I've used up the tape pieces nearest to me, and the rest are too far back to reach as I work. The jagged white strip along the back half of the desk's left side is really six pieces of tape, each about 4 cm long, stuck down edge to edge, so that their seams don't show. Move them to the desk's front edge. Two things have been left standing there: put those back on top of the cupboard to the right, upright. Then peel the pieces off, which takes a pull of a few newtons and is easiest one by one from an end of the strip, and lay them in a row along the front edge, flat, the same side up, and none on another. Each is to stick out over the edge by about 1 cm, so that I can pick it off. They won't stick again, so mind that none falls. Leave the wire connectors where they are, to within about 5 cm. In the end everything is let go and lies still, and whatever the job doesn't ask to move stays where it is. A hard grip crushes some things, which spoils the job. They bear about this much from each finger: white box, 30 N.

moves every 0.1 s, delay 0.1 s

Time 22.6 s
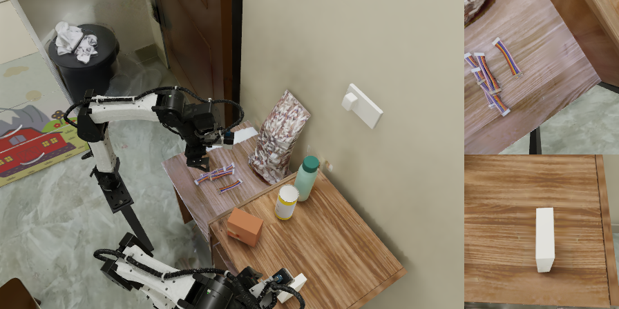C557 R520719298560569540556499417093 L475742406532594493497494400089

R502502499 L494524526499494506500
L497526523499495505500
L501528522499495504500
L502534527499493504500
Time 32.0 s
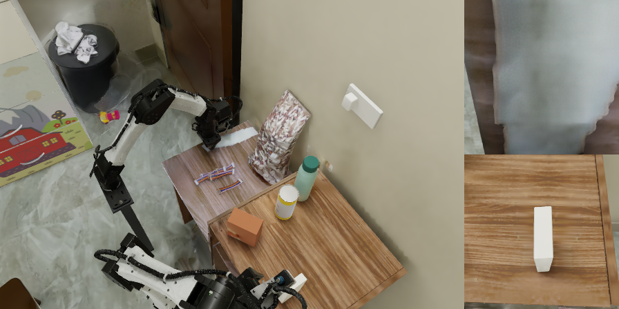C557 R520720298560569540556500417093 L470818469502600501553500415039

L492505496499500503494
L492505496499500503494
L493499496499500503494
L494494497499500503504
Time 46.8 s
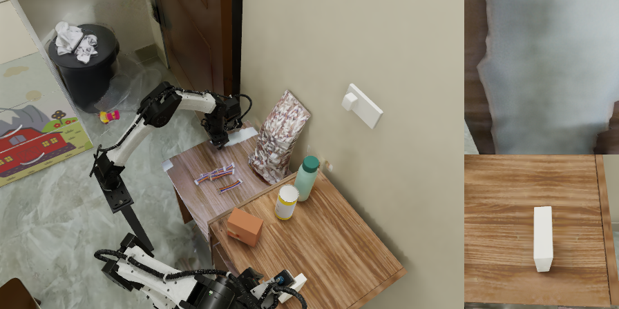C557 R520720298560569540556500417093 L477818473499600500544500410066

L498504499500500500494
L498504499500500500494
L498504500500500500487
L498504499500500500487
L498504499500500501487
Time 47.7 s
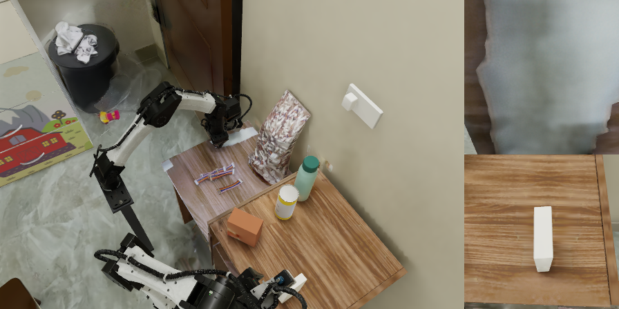C557 R520720298560569540556500417093 L478818473499600500544500410049

L498498499500500501504
L498493499
L498484500
L500475501
L501464501
L501453502
L501455502
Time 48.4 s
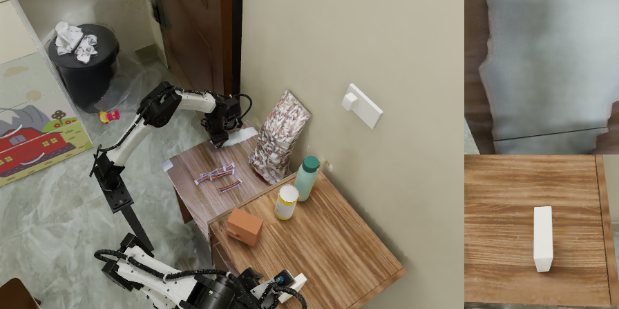C557 R520720298560569540556500417093 L478817473498600499544500410049

L501460501
L501465501
L503466503
L505466504502500497500
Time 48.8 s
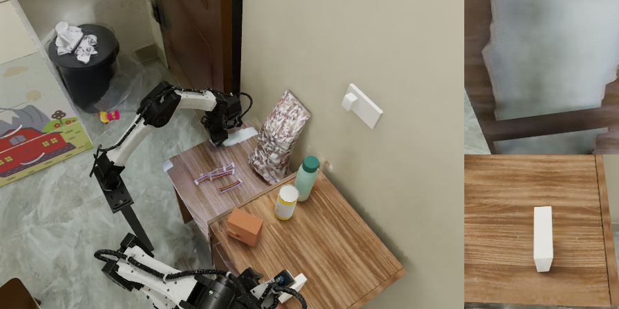C557 R520720298560569540556500417093 L477815472496600498544500410049

L506466504502500496500
L506469505503500496500
L504476504502500497500
L502488502
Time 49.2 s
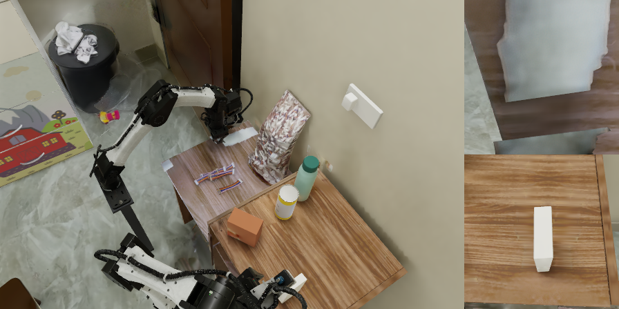C557 R520720298560569540556500417093 L478807473499600500544500410049

hold
L497506498
L498507499
L498507499
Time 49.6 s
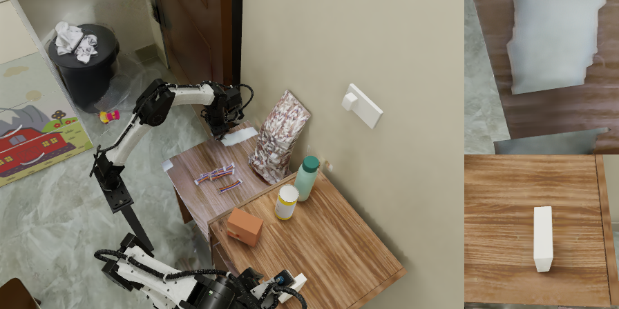C557 R520720298560569540556500417093 L479805474500600500544500410049

L499506499
L499506499
L499506499
L499506500
L499506500
L499506500
L499506499
L499506499
L499506499
L499505500
L499505500
L500503500
hold
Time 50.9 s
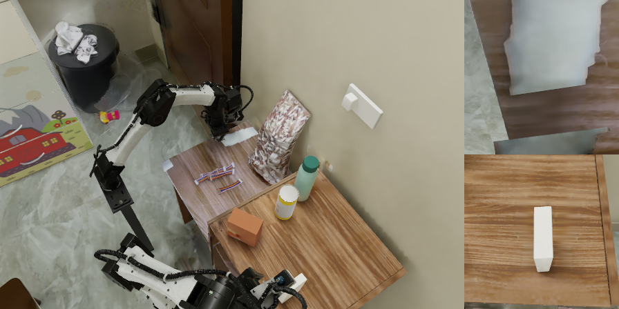C557 R520720298560569540556500417093 L478807473498600499544500410049

hold
L495499495501506499500
L489499489501511499500
L481496483501518499500
L484482482502523495500
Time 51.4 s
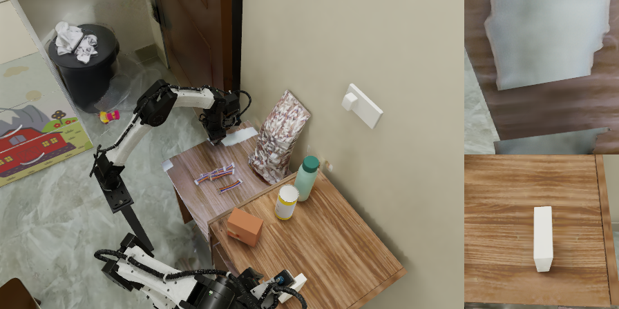C557 R520720298560569540556500417093 L469814467491599494536498407049

L491470484504527491500
L495467485505529489500
L493473484505530490500
L489479482504531491500
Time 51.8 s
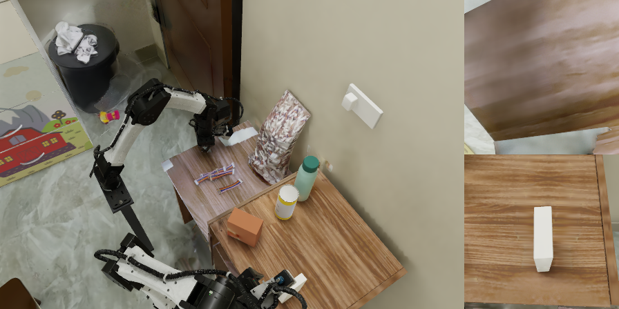C557 R520720298560569540556500417093 L463810461493600496516497401049

L487483481504531492500
L487483481504531492500
L489482482504530492500
L489483482504530492500
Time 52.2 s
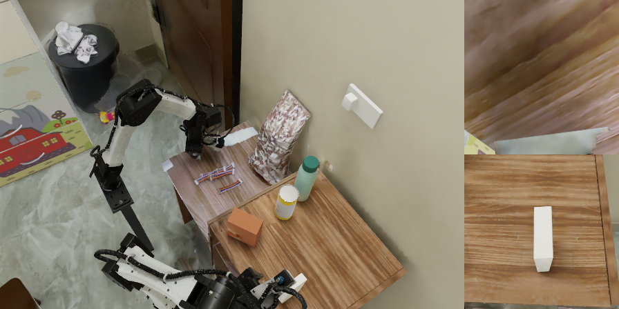C557 R520720298560569540556500417093 L455810453492600496489495401049

L488485482504530492500
L486486482503531492500
L486487482503531493500
L486488482503530493500
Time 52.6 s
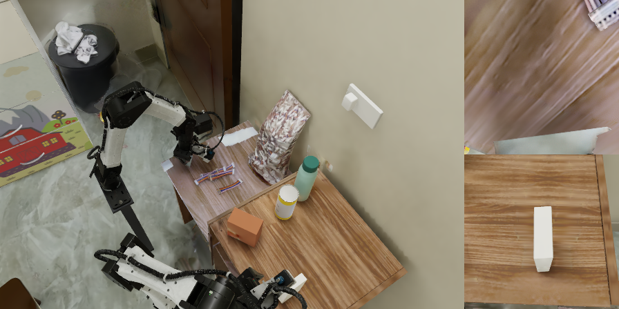C557 R520720298560569540556500417093 L447810445493600496463494407049

L486489480503530493500
L485490480503530493500
L487493482503530493500
L489496484503530493500
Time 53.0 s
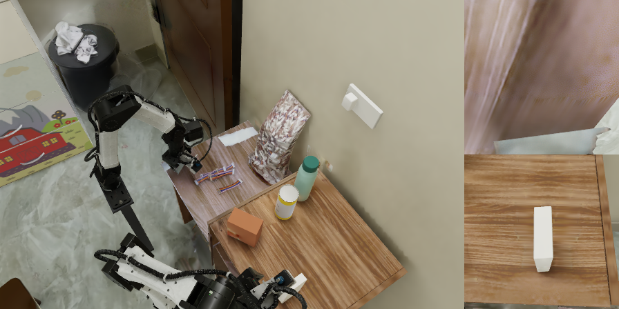C557 R520720298560569540556500417093 L439810437494600497440494421049

L497495491503523493500
L502500496503516494500
L507504500503510494500
L506507500503507494500
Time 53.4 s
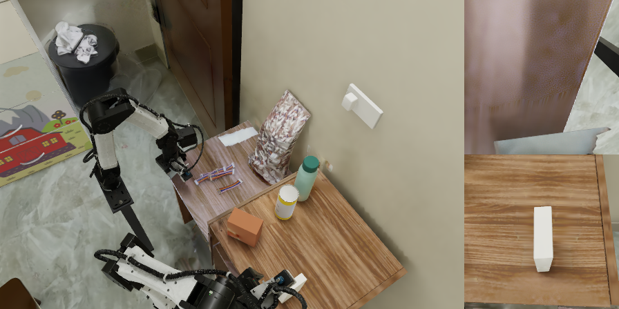C557 R520720298560569540556500417093 L436812434496600498427495432049

L503508499502506496500
L502508499502505497500
L502508499501504498500
L501508498501504498500
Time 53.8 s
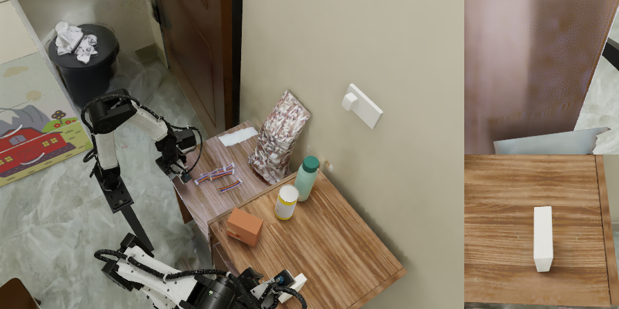C557 R520720298560569540556500417093 L436815434497600499425497433049

L501508498501504498500
L500507497501504498500
L501504498501504498500
L502501499501503498500
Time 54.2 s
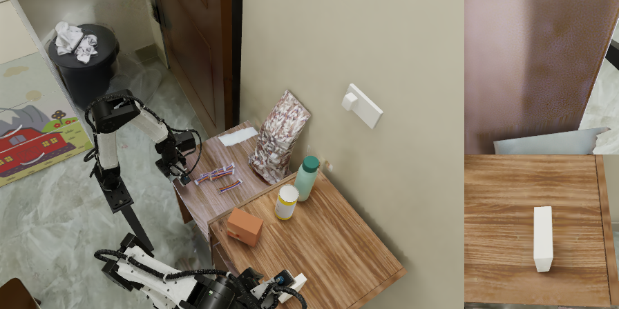C557 R520720298560569540556500417093 L436817434498600499425498434049

L503500499501503498500
L501499499501503499500
L501499499501503499500
L500499498501503499500
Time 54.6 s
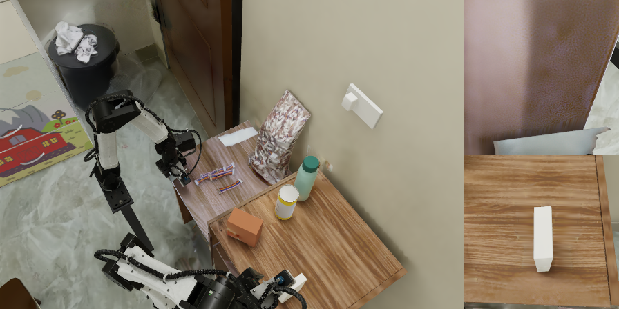C557 R520720298560569540556500417093 L436817434499600500424499435049

hold
hold
L502498501
L503497502
